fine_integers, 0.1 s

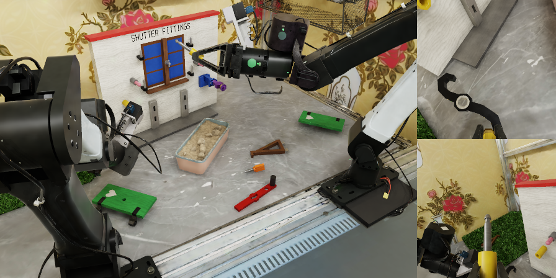R 256 -9 295, 50 86 9, 85 -47 -26, 14. L 297 167 77, 67 -47 -58, -71 -64 -30, 11. Camera -355 291 545, 73 -39 -56, -47 -88 0
25553,-916,29456,-15409,-6331,-14541,1416,29655,16731,7684,23686,-12841,13857,1140

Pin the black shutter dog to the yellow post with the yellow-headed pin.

25546,-923,29459,-15407,-6347,-14566,0,30322,16284,8000,22744,-15771,15647,0
